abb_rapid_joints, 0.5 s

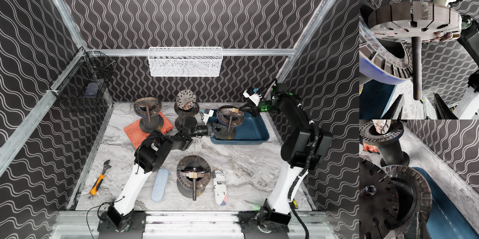R joints -13 124 114 -55 -51 -57, 513 -288 196, 43 70 -58, 84 -54 -3, 1. L joints -39 139 87 60 47 -67, 396 -169 165, 7 -99 8, -47 4 88, 44. Camera -55 57 800, 63 0 -78, 0 -100 0
T_ROB_R: MoveAbsJ [-12.9,124.0,114.3,-55.2,-50.6,-57.3], vmax, fine, tool0;
T_ROB_R: g_MoveTo 1.0;
T_ROB_L: MoveAbsJ [-38.9,139.0,86.7,60.2,47.1,-67.5], vmax, fine, tool0;
T_ROB_L: g_MoveTo 43.6;

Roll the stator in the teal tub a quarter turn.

T_ROB_R: MoveAbsJ [-13.0,123.8,115.1,-55.8,-51.0,-57.8], vmax, fine, tool0;
T_ROB_R: g_MoveTo 1.4;
T_ROB_L: MoveAbsJ [-39.1,139.9,86.6,61.0,47.1,-68.0], vmax, fine, tool0;
T_ROB_L: g_MoveTo 43.7;
